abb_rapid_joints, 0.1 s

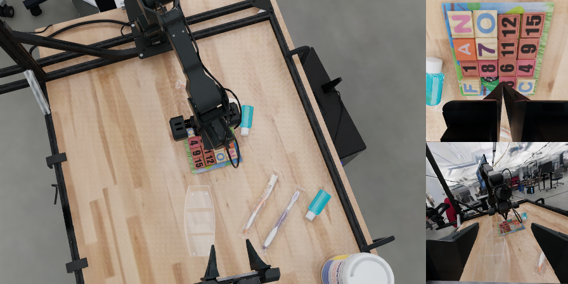R joints -5 0 -1 1 0 17, 26 -216 185, 11 99 -1, 95 -11 -28, 80. L joints 11 112 76 -56 1 12, 63 120 36, -1 3 -100, -100 2 1, 0. Camera -28 -254 1156, 9 28 -96, 96 -29 0
T_ROB_R: MoveAbsJ [-5.0,-0.3,-1.0,1.1,0.0,17.1], vmax, fine, tool0;
T_ROB_R: g_MoveTo 79.7;
T_ROB_L: MoveAbsJ [10.7,112.2,76.3,-55.6,0.6,12.0], vmax, fine, tool0;
T_ROB_L: g_MoveTo 0.0;

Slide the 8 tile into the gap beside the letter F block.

T_ROB_L: MoveAbsJ [13.3,117.9,82.9,-56.8,0.6,14.6], vmax, fine, tool0;
